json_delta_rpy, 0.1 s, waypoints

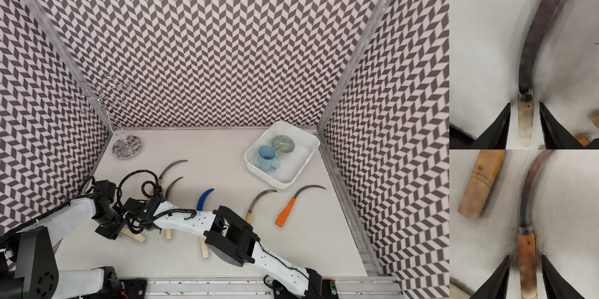R 247 184 17, 39 8 -92, 24 -97 1, 45. L 198 346 16, 1 3 -100, 93 -38 -1, 45. Camera -42 -57 798, 63 1 -78, 0 -100 -1

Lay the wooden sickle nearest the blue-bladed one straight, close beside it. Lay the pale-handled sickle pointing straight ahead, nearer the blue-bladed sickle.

{"right": {"position": {"x": 0.2, "y": 0.6, "z": 3.4}, "rotation": {"roll": 0.2, "pitch": -0.2, "yaw": -0.7}, "grip": 0.00}, "left": {"position": {"x": 0.3, "y": -0.4, "z": 0.1}, "rotation": {"roll": 0.0, "pitch": 0.1, "yaw": -0.1}, "grip": 0.00}}
